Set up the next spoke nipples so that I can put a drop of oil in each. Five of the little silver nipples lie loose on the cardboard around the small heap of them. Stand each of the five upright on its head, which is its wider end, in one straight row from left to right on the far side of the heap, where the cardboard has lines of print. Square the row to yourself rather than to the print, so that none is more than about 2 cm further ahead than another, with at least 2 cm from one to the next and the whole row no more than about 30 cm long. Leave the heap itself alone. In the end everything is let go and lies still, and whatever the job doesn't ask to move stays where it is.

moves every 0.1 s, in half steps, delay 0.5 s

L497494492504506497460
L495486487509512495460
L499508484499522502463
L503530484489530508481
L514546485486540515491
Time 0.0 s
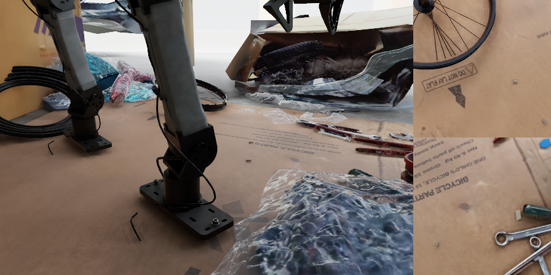C519 R551504415535587534568502427092 L460505518536588531567499426092

L523550485486550515500
L527546482490554515500
L526542479490558515500
L522544482495556520500
L518546491498554523500
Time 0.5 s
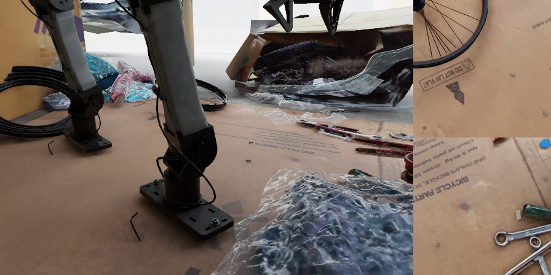C519 R551504415535587534568502427092 L460509515535591524558499418035

L517548493499554524500
L514550494499554524500
L517552493501554525500
L519550494502552523500
L522550495505552522500
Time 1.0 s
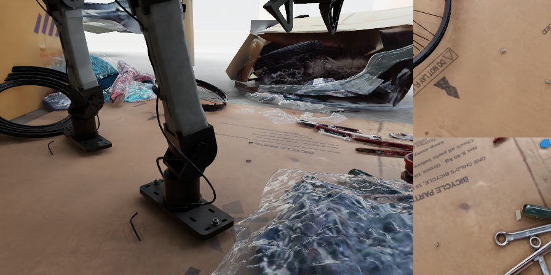C519 R551504415535587534568502427092 L464518513528596507530498405035

L522552500507550523500
L521554499508550524500
L520556496507550526500
L518556495509550527500
L517556497509550527500
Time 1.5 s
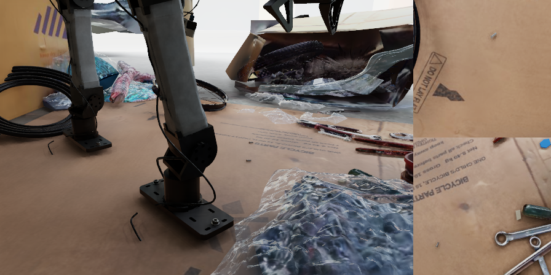C519 R551504415535587534568502427092 L468529511514599499499499400035

L515556496512548526500
L515556496514548527500
L513556495514548527500
L514556498516548528500
L514556498517546528500
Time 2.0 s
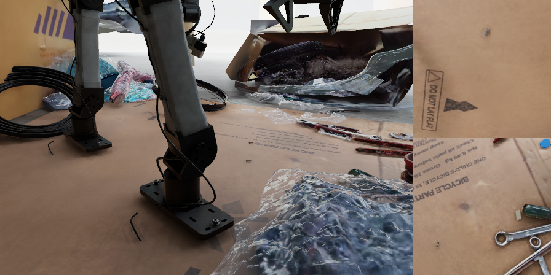C519 R551504415535587534568502427092 L472540510498600501468500405035

L514558498520546527500
L514558498520544527500
L512558499523542527500
L511554501522532524500
L505548503521522521500
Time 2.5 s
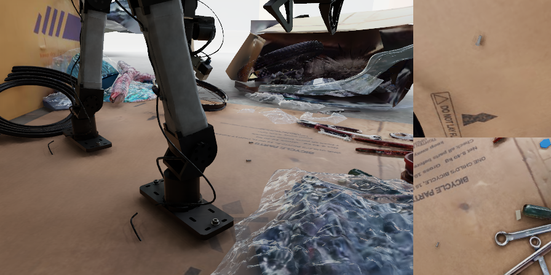C519 R551504415535587534568502427092 L477551507485598512442501419035

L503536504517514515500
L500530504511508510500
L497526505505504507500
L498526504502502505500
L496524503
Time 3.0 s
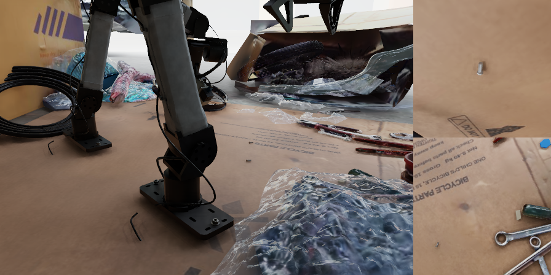C519 R551504415535587534568502427092 L480564506476593528425501434035

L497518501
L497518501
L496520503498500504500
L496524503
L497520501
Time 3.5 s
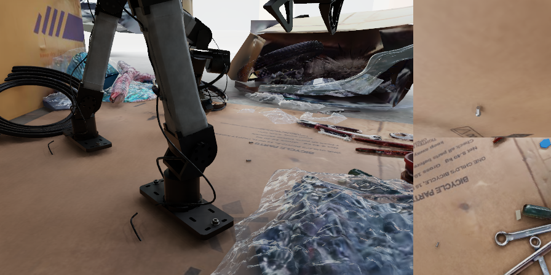C519 R551504415535587534568502427092 L480568506474591532423500436035

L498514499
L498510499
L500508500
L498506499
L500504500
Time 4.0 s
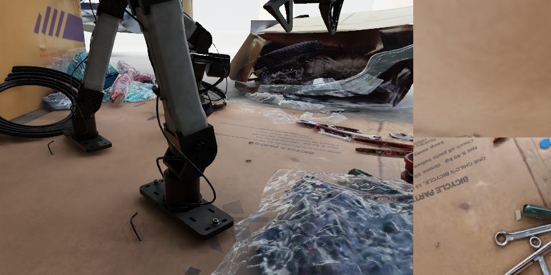C519 R551504415535587534568502427092 L480571506474591532423500436035

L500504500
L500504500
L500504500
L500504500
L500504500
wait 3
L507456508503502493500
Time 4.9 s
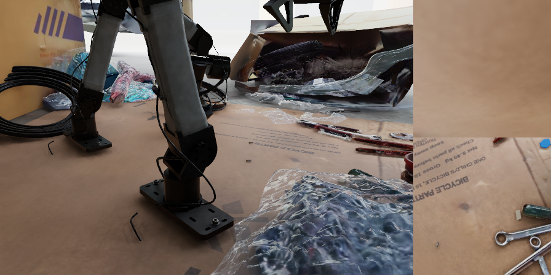C519 R551504415535587534568502427092 L480572506473591531423499436035

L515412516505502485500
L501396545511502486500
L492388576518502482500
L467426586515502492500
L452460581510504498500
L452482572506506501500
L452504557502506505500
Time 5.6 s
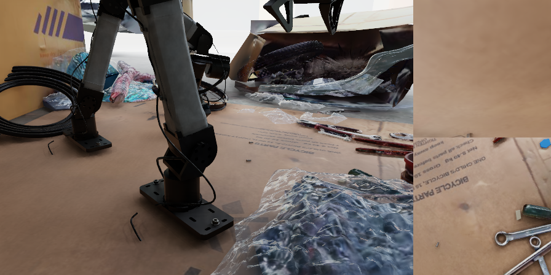C519 R551504415535587534568502427092 L479569506472591531422497437035

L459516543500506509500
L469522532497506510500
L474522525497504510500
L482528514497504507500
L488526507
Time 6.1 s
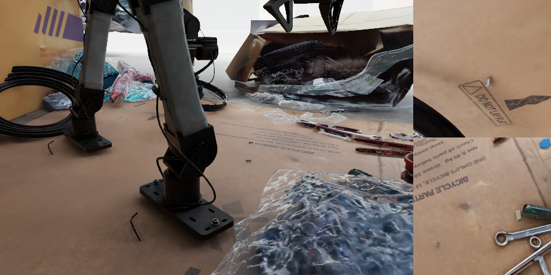C519 R551504415535587534568502427092 L472561521475590535423503436035

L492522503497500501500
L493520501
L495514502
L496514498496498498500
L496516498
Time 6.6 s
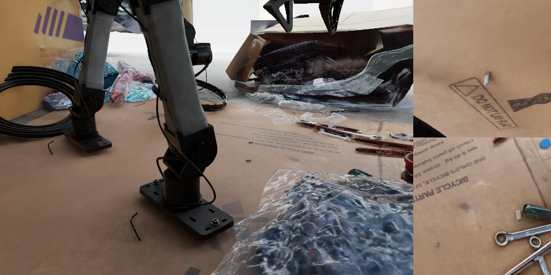C519 R551504415535587534568502427092 L468567526473590534421500438035

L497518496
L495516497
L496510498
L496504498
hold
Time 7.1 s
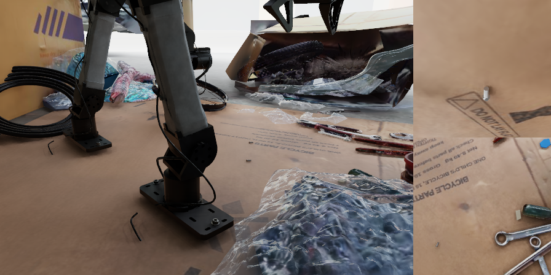C519 R551504415535587534568502427092 L467570527473590534421500439035

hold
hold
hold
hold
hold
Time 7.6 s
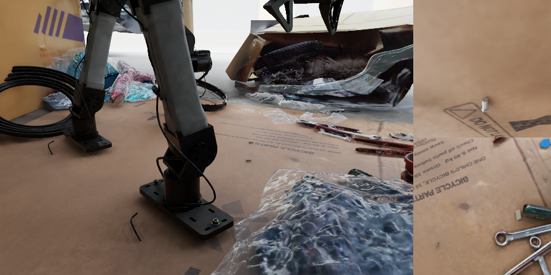C519 R551504415535587534568502427092 L467572526473590533421499439035

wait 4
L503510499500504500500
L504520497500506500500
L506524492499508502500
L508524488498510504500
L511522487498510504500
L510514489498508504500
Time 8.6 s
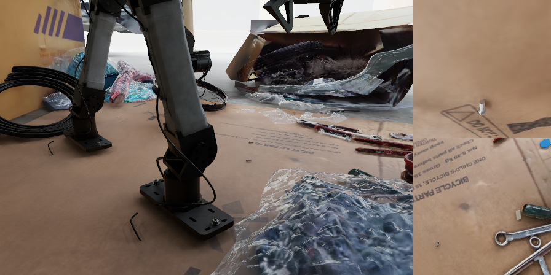C519 R551504415535587534568502427092 L467573526474591533421499438035

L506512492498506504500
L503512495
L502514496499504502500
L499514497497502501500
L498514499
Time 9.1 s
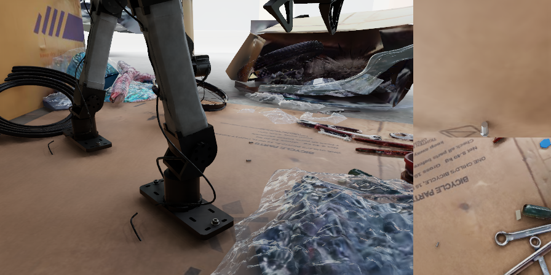C519 R551504415535587534568502427092 L467577526474591533420500440035

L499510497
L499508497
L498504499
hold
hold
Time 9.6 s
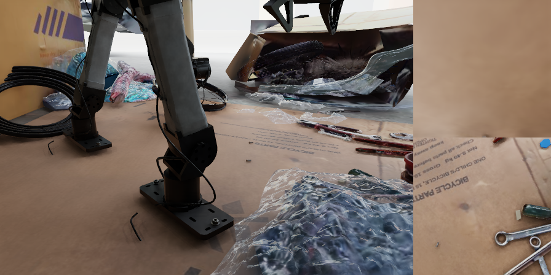C519 R551504415535587534568502427092 L467579526475591533420500440035

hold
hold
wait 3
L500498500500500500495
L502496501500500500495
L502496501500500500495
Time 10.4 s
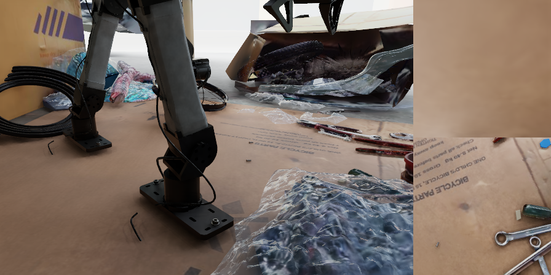C519 R551504415535587534568502427092 L467579526475591533420499441035

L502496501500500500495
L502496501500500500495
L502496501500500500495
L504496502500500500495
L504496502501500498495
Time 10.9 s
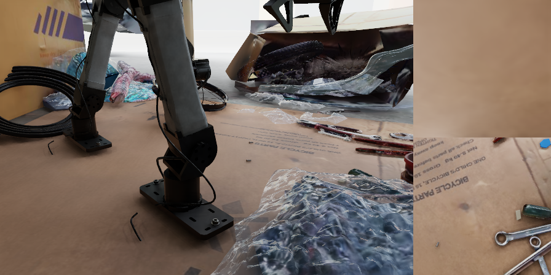C519 R551504415535587534568502427092 L467579526475591533419499441029

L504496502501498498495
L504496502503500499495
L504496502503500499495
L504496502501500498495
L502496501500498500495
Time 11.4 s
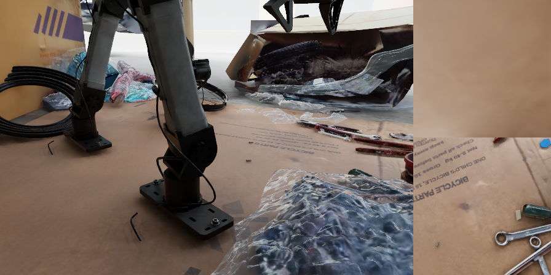C519 R551504415535587534568502427092 L467579526475591533419499441021

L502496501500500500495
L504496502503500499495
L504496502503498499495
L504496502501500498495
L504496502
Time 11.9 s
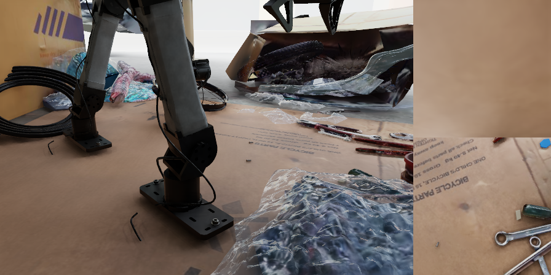C519 R551504415535587534568502427092 L467579526475591533419499441011

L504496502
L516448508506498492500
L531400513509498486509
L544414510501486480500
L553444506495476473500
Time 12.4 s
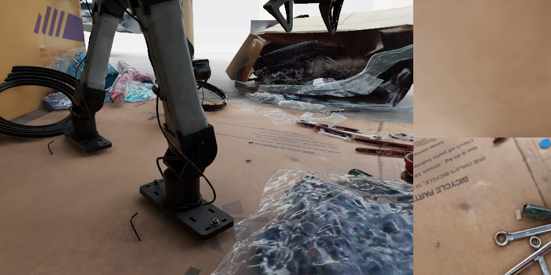C519 R551504415535587534568502427092 L467579526475591533419499441002

L547476490483468472500
L542486483475466470500
L545486484475464465500
L548484483474462463500
L554472489479464456500
L563460495486466451500
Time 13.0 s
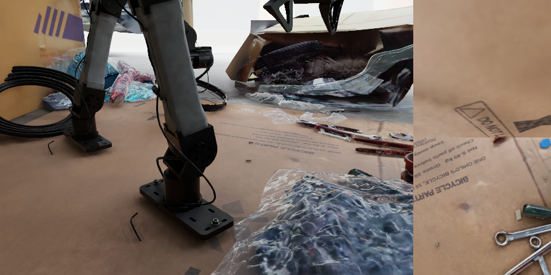C519 R551504415535587534568502427092 L470570525477593527423499437003

L553468483483466452500
L543476470480464455500
L537476465478464454500
L534482461475464455500
L539482466475464455500
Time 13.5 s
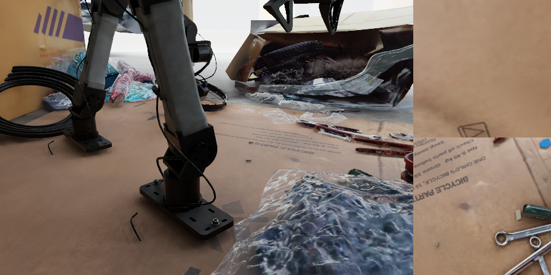C519 R551504415535587534568502427092 L476568522492600506439500421003

L540478468477464456500
L540476468478466454500
L540476468480466455500
L539476466480466455500
L538478463480468455500
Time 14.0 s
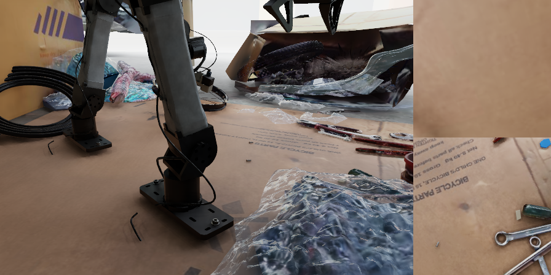C519 R551504415535587534568502427092 L483568519516599497456505410003

L540478459480470455500
L541478453482472455500
L541480453481472457500
L536482453481472457500
L532488462484468459500
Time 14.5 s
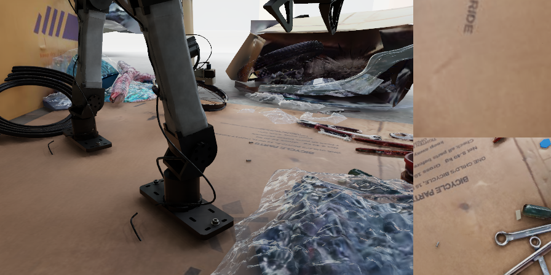C519 R551504415535587534568502427092 L491567515547588496478507403003

L526494468487464463500
L523516467484464470500
L516536468481464475500
L506540474479472488500
L502542479482474491500
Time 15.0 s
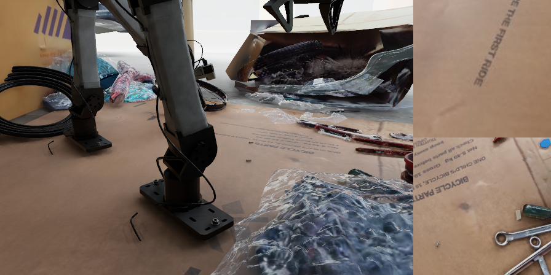C519 R551504415535587534568502427092 L498565513571571504497509400003

L512520484491474482500
L517520484495476482500
L511534481492478489500
L503528488493484497500
L499526493493488501500
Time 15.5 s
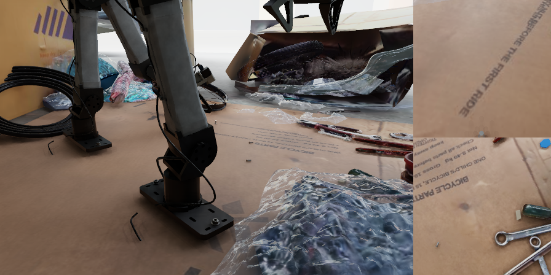C519 R551504415535587534568502427092 L503568508583554516517504401002

L499520497496492500500
L501522494
L500516491
L499514493
L498512495501502498500
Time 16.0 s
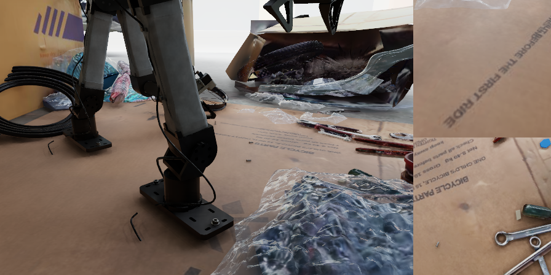C519 R551504415535587534568502427092 L506572506586545524527501404002

L498512495
L496514494
L496510494
L498508495
L497504492
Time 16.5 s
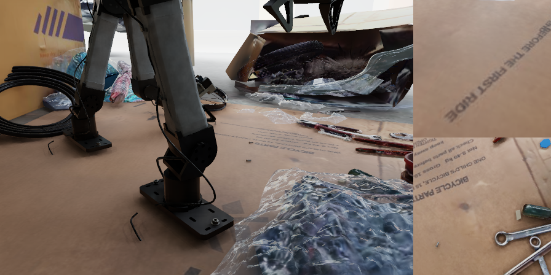C519 R551504415535587534568502427092 L506575507586545526529500404002

L498500495
L498498495
L500498496
L498498495
L500498496
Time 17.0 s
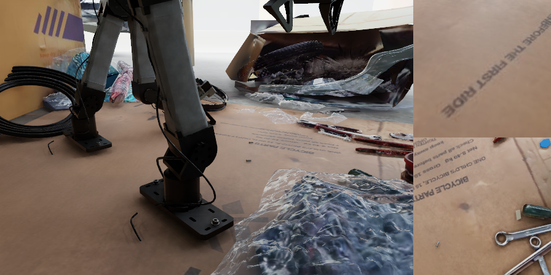C519 R551504415535587534568502427092 L506578506586545525528500404002

L498498495
L500498496
L498498495
L500498496
L498498495
L500498496
L498498495500502500524
L500498496500502500524
L500498496501502498512
L500498496
L500498496
L498500495
L492470494
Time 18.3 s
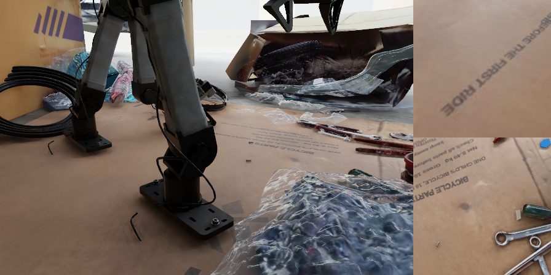C519 R551504415535587534568502427092 L506578506586545525528500404019

L486442493502502496500
L477422484503494499500
L474418476502488501500
L484416483501478507500
L499410493500470509500
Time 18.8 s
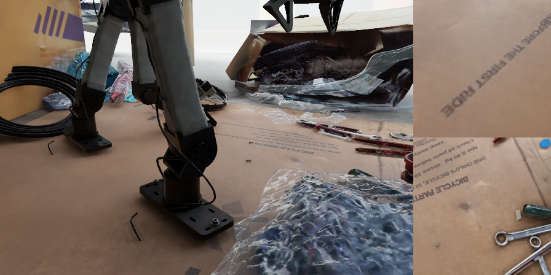C519 R551504415535587534568502427092 L506578506585546525528499404025

L503418499497464510500
L504418506497458510500
L495434502494456513508
L493440501491456514508
L495456502491458514500
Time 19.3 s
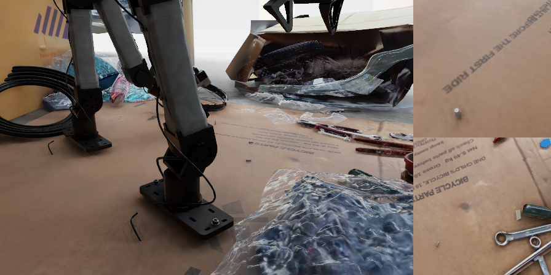C519 R551504415535587534568502427092 L499569501579556526532499405025

L497472501490460515500
L495476496488460516500
L495480493484458519500
L500472487480460513500
L507470481476460508500
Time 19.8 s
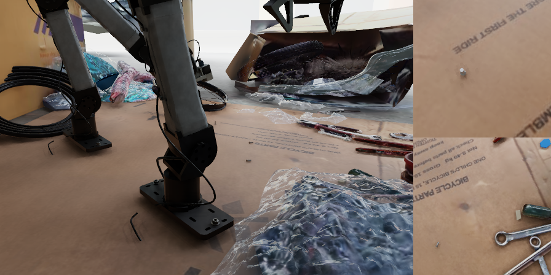C519 R551504415535587534568502427092 L493564497555577534552501415032

L504472482474458507500
L503474484474458507500
L502476483472458507500
L501478485471458508500
L502482483470458508500
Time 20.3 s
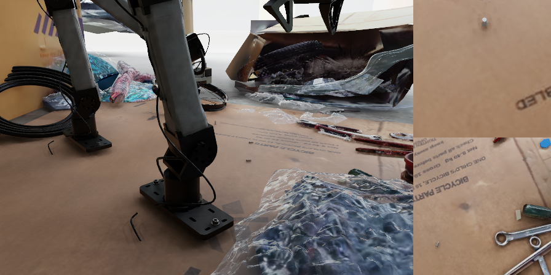C519 R551504415535587534568502427092 L487565493527591531570503428032

L502484483468456507500
L501484480466456506500
L500486478466458506500
L500488478464458505500
L501488476463460502500
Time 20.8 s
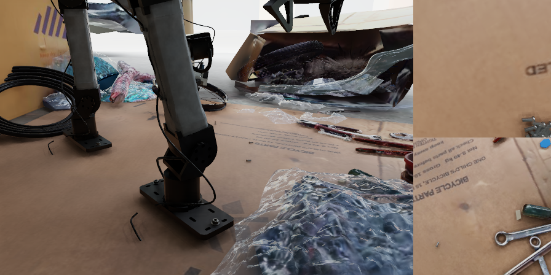C519 R551504415535587534568502427092 L482563489506599516584503446032

L501490476463460502500
L501490474462462501500
L491498469462464504500
L483506467464468505500
L482508469472474507500
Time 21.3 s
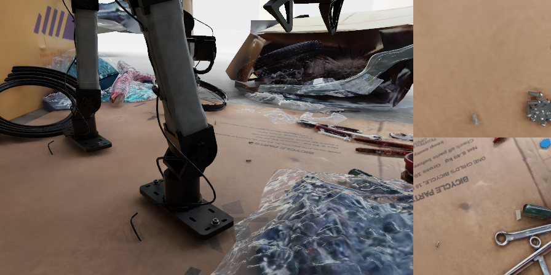C519 R551504415535587534568502427092 L478563485495600492595503469032

L483516472473476505500
L490518475475476501500
L494524481481484498500
L498524486489490499500
L497524488494496499500
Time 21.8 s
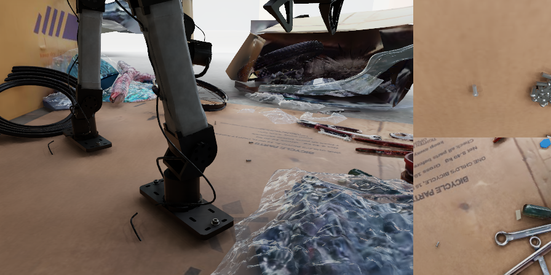C519 R551504415535587534568502427092 L474564480495595469599502489032

L495522491
L495516493
L495514493
L495516496
L495520496499500502500
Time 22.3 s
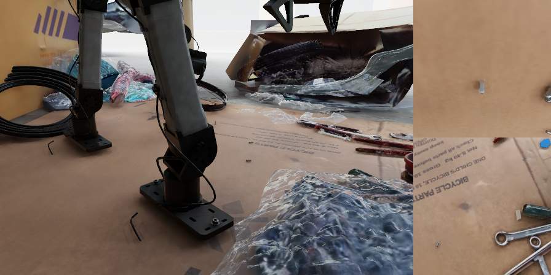C519 R551504415535587534568502427092 L473568478499591459600500497032

L495516496
L495510496
L495506496
L495506496
L495504496
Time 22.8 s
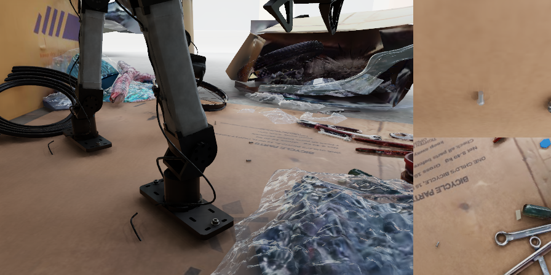C519 R551504415535587534568502427092 L473571477499591459600500497032

L496504498
L496502498
L498502499
L498502499
L498502499
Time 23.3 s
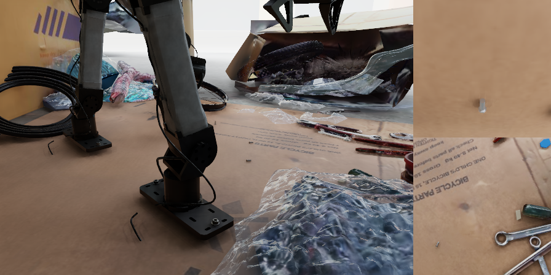C519 R551504415535587534568502427092 L473572477499591459600500497032

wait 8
L500512500
L501522503500498500500
L497518501
L498514499498496504500
L499514502499494502500
L499516502499492502500
L498516499499494502500
L500514500499498502500
L500512500
